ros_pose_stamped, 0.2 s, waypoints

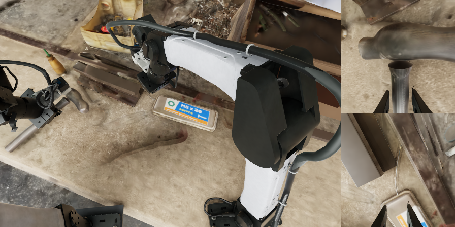R 395 13 78, 22 18 -96, 58 -81 -1, 25. L 354 336 43, 46 -10 -88, -69 -67 -28, 29. Camera 48 4 562, 45 -8 -89, -9 -100 4
right_pose: {position: {x: 0.3955, y: 0.0127, z: 0.0782}, orientation: {x: -0.942, y: -0.303, z: -0.136, w: 0.051}}
right_gripper: {position: 0.0255}
left_pose: {position: {x: 0.3541, y: 0.3364, z: 0.0432}, orientation: {x: -0.883, y: 0.404, z: -0.234, w: 0.053}}
left_gripper: {position: 0.0291}

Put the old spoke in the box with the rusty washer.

right_pose: {position: {x: 0.3926, y: 0.0148, z: 0.0663}, orientation: {x: -0.941, y: -0.311, z: -0.125, w: 0.042}}
right_gripper: {position: 0.0262}
left_pose: {position: {x: 0.3490, y: 0.3445, z: 0.0411}, orientation: {x: -0.890, y: 0.394, z: -0.213, w: 0.081}}
left_gripper: {position: 0.0000}
